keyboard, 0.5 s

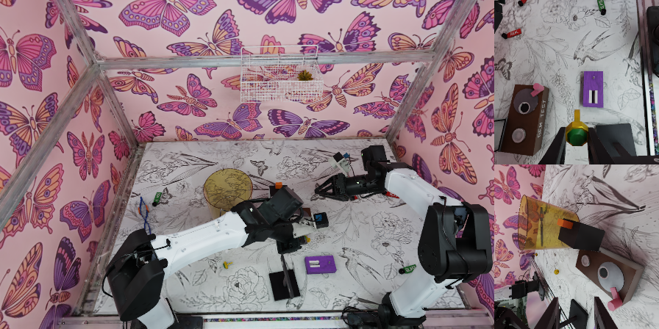R 222 720 476, -82 54 16, 57 79 24, 32. L 142 714 318, 63 77 13, 10 9 -99, 21. Camera 887, -1 77 64, 100 2 0

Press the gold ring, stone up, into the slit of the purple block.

R> d37 f24 w29 i2 q2 l12 L> d31 f27 s10 k3 e1 j13 x10
